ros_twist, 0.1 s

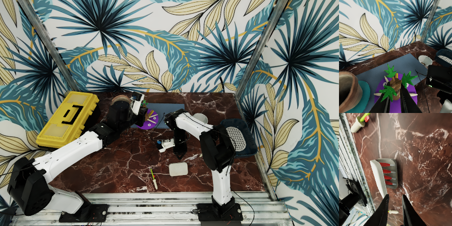R 247 -130 70, -35 -4 -94, 94 1 -35, 27. L 393 46 273, 81 -47 -36, -50 -87 -1, 15. Camera -115 -56 882, 62 -2 -78, -1 -100 2

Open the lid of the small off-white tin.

right_twist: {linear: {x: 0.001, y: 0.004, z: 0.004}, angular: {x: 0.02, y: 0.06, z: -0.01}}
right_gripper: {position: 0.020}
left_twist: {linear: {x: 0.000, y: 0.000, z: 0.000}, angular: {x: 0.00, y: 0.00, z: 0.00}}
left_gripper: {position: 0.000}
